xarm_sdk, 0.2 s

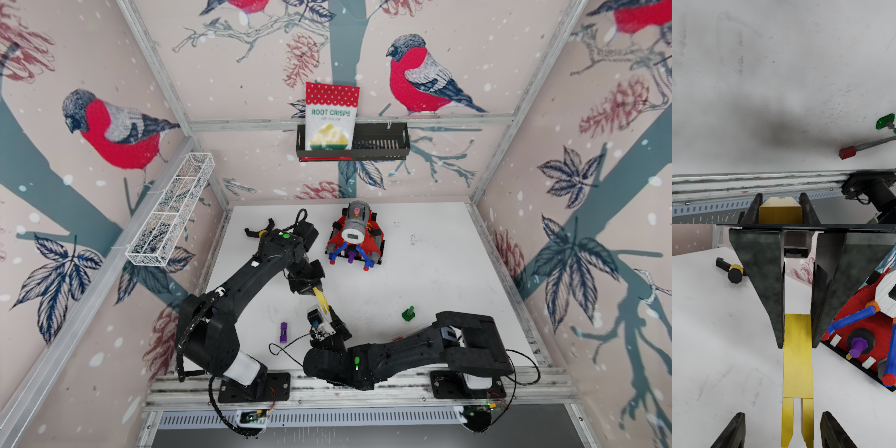R 166 103 142, 92 28 -28, 35 -89 29, 43. L 231 123 165, -8 -32 -94, 34 -90 28, 19. Camera -124 54 897, 64 1 -77, -1 -100 -2
right.set_servo_cartesian([165.6, 102.9, 142.4, 133.0, -66.2, 66.2])
right.set_gripper_position(396)
left.set_servo_cartesian([230.8, 123.4, 165.1, 163.5, 10.5, 17.4])
left.set_gripper_position(176)

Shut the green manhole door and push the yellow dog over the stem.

right.set_servo_cartesian([148.5, 87.1, 160.4, 135.4, -67.5, 62.5])
right.set_gripper_position(402)
left.set_servo_cartesian([230.8, 123.3, 165.1, 163.4, 10.5, 17.4])
left.set_gripper_position(68)
